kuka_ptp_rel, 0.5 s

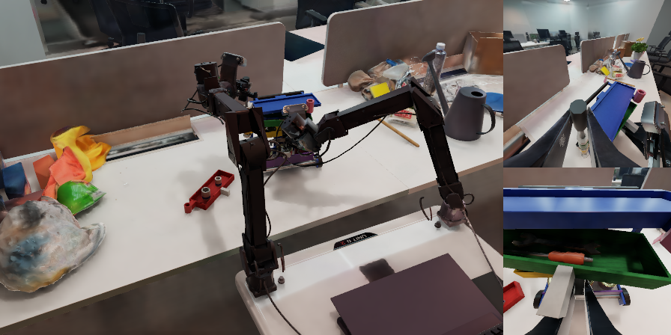R joints 57 114 85 -15 56 40, 395 27 155, 89 -13 -43, -14 -99 -1, 12. L joints -4 98 85 -4 52 15, 477 139 316, 53 -83 -19, -84 -54 1, 20. Camera -663 619 930, 73 -32 -60, -40 -92 0

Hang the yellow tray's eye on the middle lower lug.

R: PTP_REL {A1 -0.20, A2 -0.29, A3 -0.46, A4 0.52, A5 -0.61, A6 -0.11}
R: GRIP(34.1)
L: PTP_REL {A1 0.02, A2 -0.09, A3 0.00, A4 -0.33, A5 0.05, A6 -0.14}
L: GRIP(4.6)
